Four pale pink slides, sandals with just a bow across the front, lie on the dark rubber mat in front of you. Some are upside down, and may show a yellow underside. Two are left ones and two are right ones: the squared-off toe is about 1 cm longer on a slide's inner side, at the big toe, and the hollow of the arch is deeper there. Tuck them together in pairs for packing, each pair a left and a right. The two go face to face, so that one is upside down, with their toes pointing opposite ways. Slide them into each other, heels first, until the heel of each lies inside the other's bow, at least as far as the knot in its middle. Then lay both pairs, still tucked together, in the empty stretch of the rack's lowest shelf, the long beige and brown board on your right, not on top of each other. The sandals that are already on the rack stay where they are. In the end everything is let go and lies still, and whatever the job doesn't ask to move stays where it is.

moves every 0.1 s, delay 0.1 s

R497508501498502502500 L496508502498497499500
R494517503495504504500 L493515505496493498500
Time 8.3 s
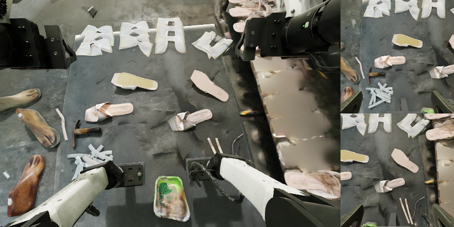C573 R553565312496587549600501506094 L437564302495587549600501507094

R488533505491508507500 L485531509492487495500
R481544508489512509500 L479542514490481494500
R476558509486517511500 L471554516489474493500
R474565509485521511500 L467559517489470494500
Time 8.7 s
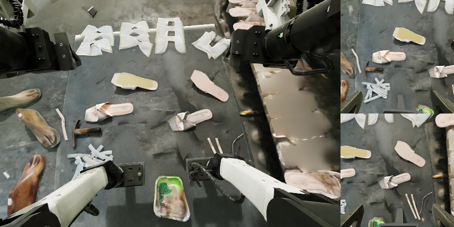C573 R547578311491593537599510499094 L433577304495593537598497520094

R474568508486525509500 L464561516491467495500
R473567508487527507500 L463562516492465496500
R474566507490529505500 L462563514494464498500
R474566506491530503500 L462563513496463499500
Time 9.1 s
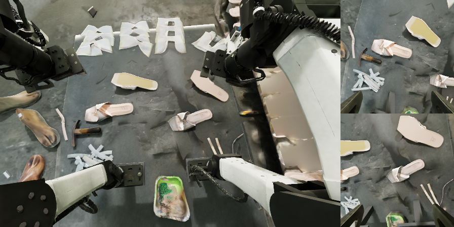C573 R537602311489597520596516476094 L424598307492597521586497550094

R475568503493531502500 L462564511498463501500
R475568502495532501500 L462564510499462502500
R475568499498533500500 L461565509501462503500
R475567498500534500500 L461566507502461504500
